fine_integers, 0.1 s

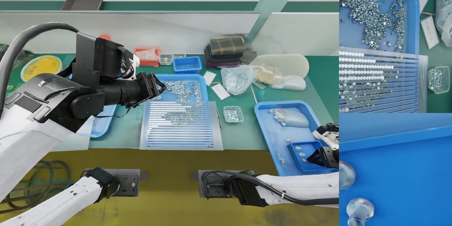R 94 -565 30, -1 2 -100, -8 -100 -2, 21. L 278 52 225, 48 -55 -68, 3 -77 64, 62. Camera 52 2 559, 41 1 -91, 1 -100 0
9434,-56453,2964,-31212,1220,154,2132,27772,5154,22545,23892,2643,6004,6162

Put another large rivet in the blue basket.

9871,-56512,6942,-32270,1265,-451,2210,27776,5162,22533,23892,2640,6012,6194
